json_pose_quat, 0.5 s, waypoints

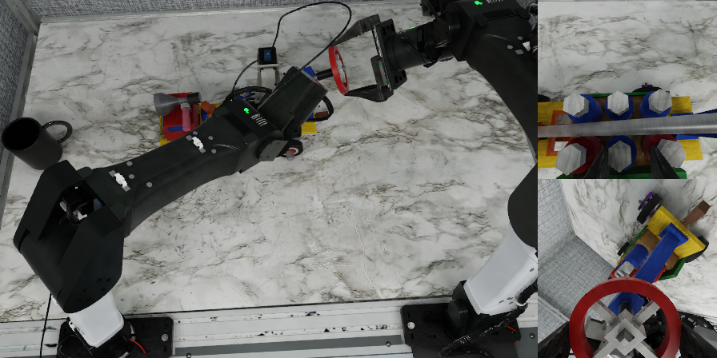R 409 -116 216, 19 77 -61, -75 -29 -60, 84. L 381 14 145, 71 -1 -71, 0 -100 1, 33. Camera -24 27 790, 38 -1 -93, -5 -100 -1
{"right": {"position": [0.409, -0.116, 0.216], "rotation": [0.430, -0.795, 0.415, 0.106], "gripper": 0.084}, "left": {"position": [0.381, 0.014, 0.145], "rotation": [0.006, 0.924, 0.004, 0.383], "gripper": 0.033}}

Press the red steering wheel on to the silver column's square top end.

{"right": {"position": [0.410, -0.115, 0.216], "rotation": [0.430, -0.795, 0.416, 0.102], "gripper": 0.082}, "left": {"position": [0.358, 0.025, 0.170], "rotation": [-0.006, 0.923, 0.011, 0.385], "gripper": 0.034}}
